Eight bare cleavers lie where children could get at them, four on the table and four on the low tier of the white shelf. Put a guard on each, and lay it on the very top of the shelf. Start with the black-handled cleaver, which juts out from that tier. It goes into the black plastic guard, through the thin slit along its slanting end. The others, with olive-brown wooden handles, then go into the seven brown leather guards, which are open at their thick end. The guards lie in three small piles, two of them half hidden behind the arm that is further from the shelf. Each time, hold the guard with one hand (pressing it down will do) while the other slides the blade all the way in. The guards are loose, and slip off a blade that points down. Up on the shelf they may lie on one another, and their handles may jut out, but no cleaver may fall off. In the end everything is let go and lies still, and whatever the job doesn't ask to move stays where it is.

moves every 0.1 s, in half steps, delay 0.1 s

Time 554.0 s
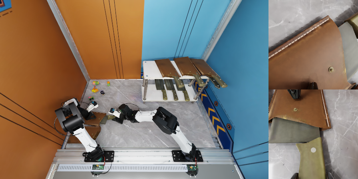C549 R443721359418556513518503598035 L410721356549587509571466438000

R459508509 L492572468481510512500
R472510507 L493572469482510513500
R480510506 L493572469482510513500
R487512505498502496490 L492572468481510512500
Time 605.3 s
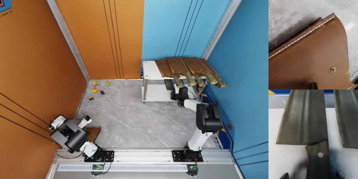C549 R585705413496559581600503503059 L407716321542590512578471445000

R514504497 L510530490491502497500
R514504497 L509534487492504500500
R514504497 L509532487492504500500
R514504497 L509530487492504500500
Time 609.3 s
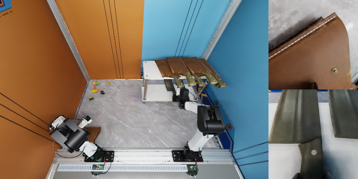C549 R588706407499558581600501500032 L407717321542590512578470445000

R496404513530500503490 L508530488492504500500
R497406521533500503490 L508530488492504500500
R498408526531500502490 L509530487492504500500
R498410526530500503490 L509530487492504500500
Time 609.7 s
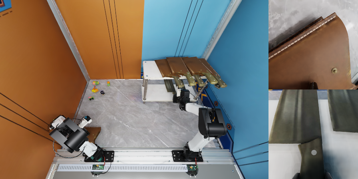C549 R588705405499559581600501500032 L407717321542590512578470445000

R498408528533500503490 L509530487492504500500
R497406530533500503490 L509530487492504500500
R497406530533500503490 L509530487492504500500
R497406530533500503490 L508530488492504500500
R497406530533500503490 L508530488492504500500
R497406530533500503490 L509530487492504500500
R498412528530500503490 L509530487492504500500
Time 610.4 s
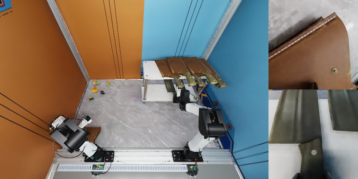C549 R588703405499557582600502500032 L407717321542590512578470445000

R498428528526500502490 L508530488492504500500
R497450524518498501490 L509530487492504500500
R498466520513498501490 L509530487492504500500
R499470518510498501490 L508530488492504500500
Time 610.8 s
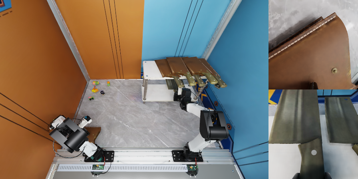C549 R588698407499551586600502500032 L407717321542590512578470445000

R496470519511498500490 L508530488492504500500
R496470519511498500490 L508530488492504500500
R498470520511498500490 L509530487492504500500
R498470520511498500490 L508530488492504500500
R498470520511498500490 L508530488492504500500
R496470519510498501490 L509530487492504500500
R496470519511498500490 L508530488492504500500
R498472517510498501490 L509530487492504500500
R498472517510498501490 L509530487492504500500
R498474517510498501490 L508530488492504500500
R498474517510498501490 L508530488492504500500
R498474517510498501490 L508530488492504500500
R498474517510498501490 L509530487492504500500
R498474517510498501490 L508530488492504500500
R499476516508500500490 L509530487492504500500
R500482511506500500490 L509530487492504500500
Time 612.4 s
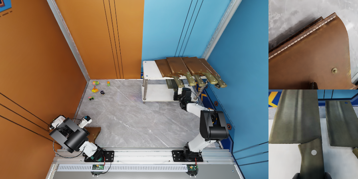C549 R587695408498548588600503501032 L407717321542590512578470445000

R500494506 L508530488492504500500
L508530488492504500500
R501506499 L508530488492504500500
R501506499 L508530488492504500500
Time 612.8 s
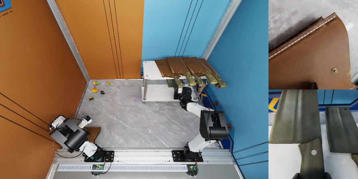C549 R587693409498547588600503501032 L407717321542590512578470445000

R499508475497492500490 L508530488492504500500
R498508449494484500490 L509530487492504500500
R496512404487470499490 L509530487492504500500
R489522367482458499490 L509530487492504500500
R476538347474446498490 L508530488492504500500
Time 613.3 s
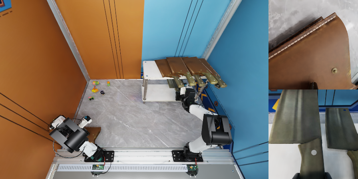C549 R590689401491545589600503508032 L407717321542590512578470445000

R463554337469438498490 L508530488492504500500
R446568335465432500490 L509530487492504500500
R434576330460430501490 L509530487492504500500
R419578329459428506490 L508530488492504500500
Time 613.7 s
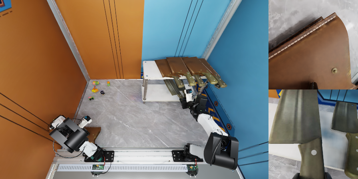C549 R589687381473549583595499531032 L407717321542590512578470445000

R407576329459428509490 L508530488492504500500
R389574334459428511490 L509530487492504500500
R377570336461428513490 L508530488492504500500
R361568344461430513490 L508530488492504500500
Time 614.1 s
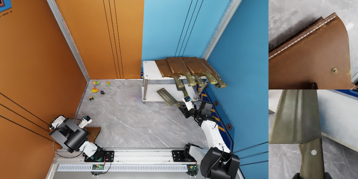C549 R580689363456557569583497556032 L407717321542590512578470445000

R350566350462430511490 L508530488492504500500
R344564363462434511490 L508530488492504500500
R351562375464442510490 L509530487492504500500
R364562393465452506490 L509530487492504500500
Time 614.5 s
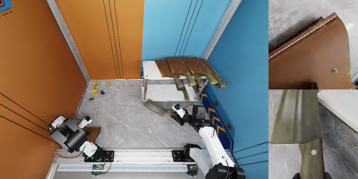C549 R556691349436560548558497582032 L407717321542590512578470445000

R379562410467464500490 L509530487492504500500
R386560426472472495490 L509530487492504500500
R389558438476476494490 L508530488492504500500
R386558446481478494490 L508530488492504500500
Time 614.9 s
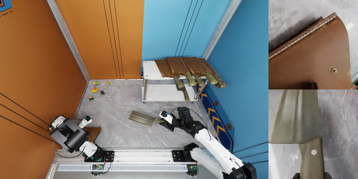C549 R533694337425561527534500594032 L407717321542590512578470445000

R386556452484478494490 L509530487492504500500
R384554455490480493490 L508530488492504500500
R381546458491480495490 L508530488492504500500
R377536465496482496490 L508530488492504500500
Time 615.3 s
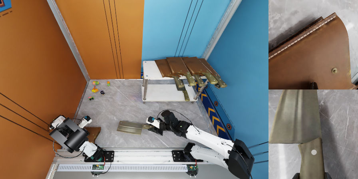C549 R513701327424564511518504598032 L407717321542590512578470445000

R372524474500482500490 L508530488492504500500
R385520486501488501490 L508530488492504500500
R403526489501492499490 L509530487492504500500
R432532494 L509530487492504500500
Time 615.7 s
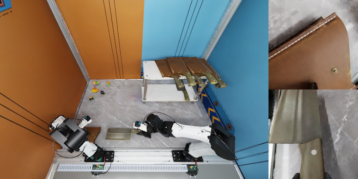C549 R493703324422563504508503600032 L407717321542590512578470445000

R450536498498500493490 L508530488492504500500
R476534497497500492490 L509530487492504500500
R493530496497500492490 L508530488492504500500
R504526493497500492490 L509530487492504500500
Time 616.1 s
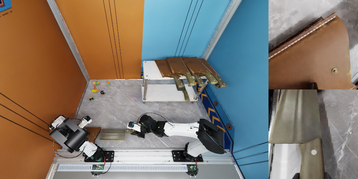C549 R486705325422562505508502600032 L407717321542590512578470445000

R505526491495500490490 L508530488492504500500
R507528490495500490490 L508530488492504500500
R505528488495498490490 L509530487492504500500
R505528488495498490490 L508530488492504500500
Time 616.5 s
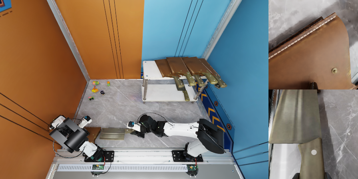C549 R485704325422562506508501600032 L407717321542590512578470445000

R507528487495498490490 L508530488492504500500
R507528487495498490490 L509530487492504500500
R507528487495498490490 L508530488492504500500
R507528487495498490490 L508530488492504500500
R508528488495498490490 L508530488492504500500
R507528490495498490490 L509530487492504500500
R508524494495500490490 L509530487492504500500
R508520494497500492490 L508530488492504500500
R508518494497500492490 L508530488492504500500
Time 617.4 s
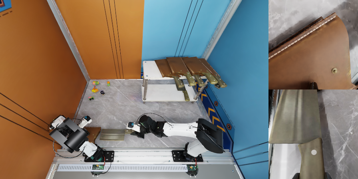C549 R485706324422563505508501600032 L407717321542590512578470445000

R508518494497500492490 L508530488492504500500
R508518494496500493490 L508530488492504500500
R508518494496500493490 L509530487492504500500
R508518494496500493490 L508530488492504500500
R508518494496500493490 L508530488492504500500
R508518494496500493490 L509530487492504500500
R508516494497498492490 L509530487492504500500
R508514494497498494490 L508530488492504500500
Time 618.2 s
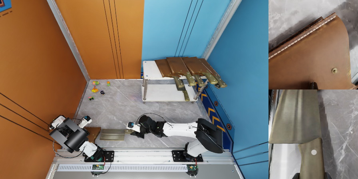C549 R486707324423564505508502600032 L407717321542590512578470445000

R505510494 L508530488492504500500
R504506496 L508530488492504500500
R504506496 L508530488492504500500
R494506497500498497490 L508530488492504500500
R484506496501498496490 L508530488492504500500
R476504499504496496490 L508530488492504500500
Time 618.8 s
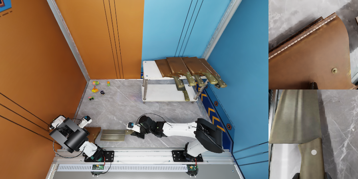C549 R485708324424565504508503600032 L407717321542590512578470445000

R473500500506496497490 L508530488492504500500
R483498503 L508530488492504500500
R494500503 L508530488492504500500
L509530487492504500500
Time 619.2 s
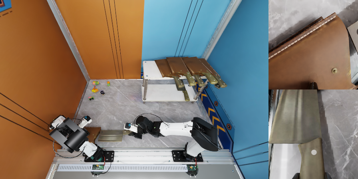C549 R482708324424565504507501600032 L407717321542590512578470445000

L508530488492504500500
L508530488492504500500
L508530488492504500500
L508530488492504500500
L508530488492504500500
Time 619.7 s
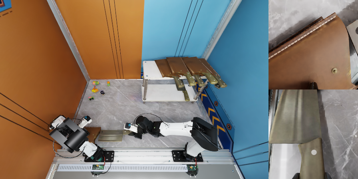C549 R482708324425566504506501600032 L407717321542590512578470445000

L508530488492504500500
L508530488492504500500
L509530487492504500500
R493500502 L508530488492504500500
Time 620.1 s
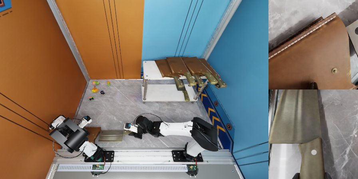C549 R482708324425566504506500600032 L407717321542590512578470445000

R487500502 L508530488492504500500
R480500504500502500490 L508530488492504500500
R479502502 L508530488492504500500
R480502501 L508530488492504500500
R482502502 L509530487492504500500
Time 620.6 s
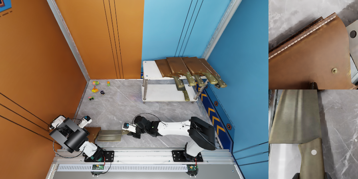C549 R478708324425566505505499600032 L407717321542590512578470446000

R482502502 L509530487492504500500
R480502504 L508530488492504500500
R480502501 L508530488492504500500
R480502501 L508530488492504500500
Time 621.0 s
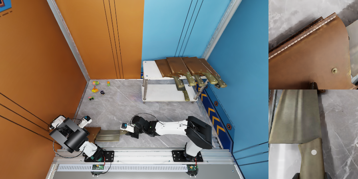C549 R475709325425567505505499600032 L407717321542590512578470446000

R480502501 L508530488492504500500
R480504504 L508530488492504500500
R480504504 L508530488492504500500
R475506504 L509530487492504500500
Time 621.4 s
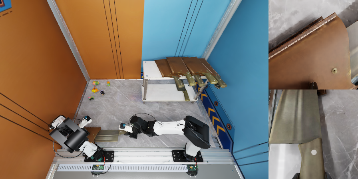C549 R474709325426567504505499600032 L407717321542590512578470446000

R476506502 L509530487492504500500
R479506502 L509530487492504500500
R482506502 L509530487492504500500
R482504502 L511528485492504500500
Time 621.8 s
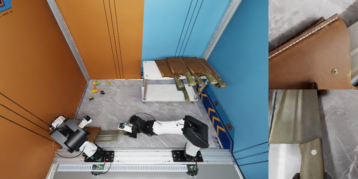C549 R473709325426567504505499600032 L407717322542590512579471445000

R482504502 L511528485492504500500
R482504502 L511528485490504499500
R482504502 L511528485490504499500
R483504501 L511528485490504499500
R483504501 L511532485490504499500
R482504502 L511534483490506499500
R483504501 L511536483489506500500
R483504501 L509538481489506500500
R504508496496500499490 L511540480489506500500
R524510489494496495490 L509542478487506502500
R526510489494496495490 L509542478487506502500
R529510489496498496490 L509540478487506502500
R532508486496496496490 L511540480489506500500
R533508485494496497490 L511540480489506500500
R529504486494496497490 L511540480489506500500
R526502486494498497490 L511540480489506500500
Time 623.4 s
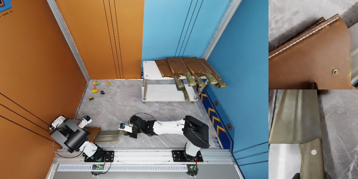C549 R474709324426568503504499600032 L407717322542590512579471445000

R524502489494498497490 L511540480489506500500
R524502489494498497490 L511540480489506500500
R524502489494498497490 L511540480489506500500
R524502489494498497490 L511540480489506500500
R524502489494498497490 L511540480489506500500
R522502488494498497490 L511540480489506500500
R522504488494498497490 L511540480489506500500
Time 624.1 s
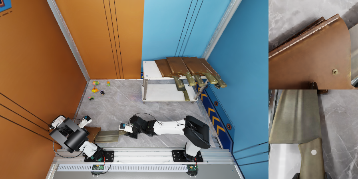C549 R474709324427568503504500600032 L407717322542590512579471445000

R519504491 L511540480489506500500
R515506492 L511540480489506500500
R515506492 L511540480487506502500
R515506492 L511540480487506502500
R515506492 L511540480489506500500
R515506492 L511540480489506500500
R515506492 L511540480489506500500
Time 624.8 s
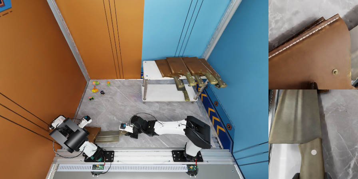C549 R475709324427568502503500600032 L407717322542590512579471445000

R511506494 L511540480489506500500
R507506496 L511540480489506500500
R506504497 L511540480489506500500
R506504497 L511540480489506500500
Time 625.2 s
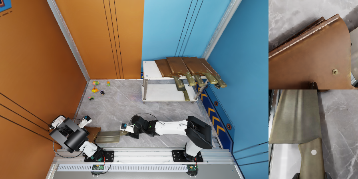C549 R476709323427568501503501600032 L407717322542590512579471445000

R506504497 L511540480489506500500
R504504496 L511540480489506500500
R504504496 L511540480489506500500
R503506497 L511540480487506502500
R503504497 L511540480487506502500
R503506497 L511540480489506500500
R503506497 L511540480489506500500
R494502503500500500490 L511540480489506500500
R486498506500500503490 L511540480489506500500
R483496509 L511540480489506500500
R481496512 L511540480489506500500
R477494516 L511540480489506500500
R472494518 L511540480489506500500
R470494518 L511540480489506500500
R468496520 L511540480489506500500
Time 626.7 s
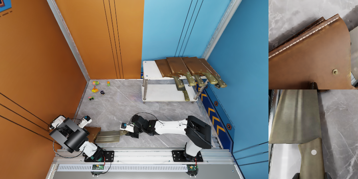C549 R476708324427568501503502600032 L407717322542590512579471445000

R468498520503502503490 L511540480487506502500
R468500520504504504490 L511540480487506502500
R467500515504504504490 L511540480489506500500
R465502514504504501490 L511540480489506500500
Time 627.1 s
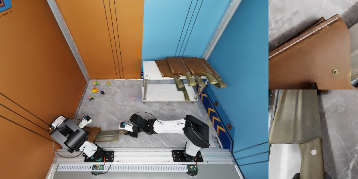C549 R474709325427568501503502600032 L407717322542590512579471445000

R462502514504504501490 L511540480489506500500
R462502514504504501490 L511540480489506500500
R471502514504504501490 L511540480489506500500
R472502512503504503490 L511540480489506500500
